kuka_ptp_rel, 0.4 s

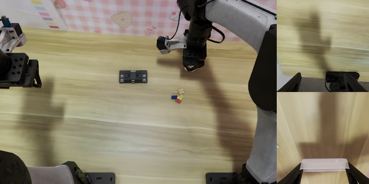R joints 18 126 102 -68 4 -65, 396 -115 44, -3 -8 -100, 99 -12 -2, 76. L joints 26 89 86 -87 0 26, 237 347 190, 0 1 -100, 0 -100 -1, 76. Camera 43 61 622, 37 0 -93, 0 -100 0

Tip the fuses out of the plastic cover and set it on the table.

R: PTP_REL {A1 3.71, A2 6.13, A3 3.09, A4 -3.09, A5 8.46, A6 2.36}
R: GRIP(70.2)
